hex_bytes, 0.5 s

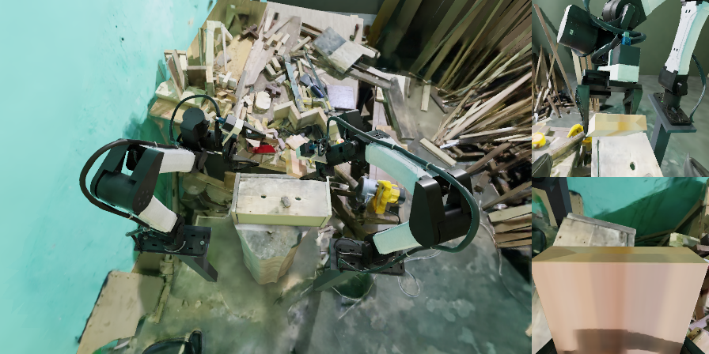R 123 755 425, -78 63 4, -8 -17 98, 73. L -10 677 435, 98 0 -20, -20 -2 -98, 92. Camera 1020, 2 89 46, 100 -2 0

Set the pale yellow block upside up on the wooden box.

96586C8D1718C2E8FB59E800800800800800800000
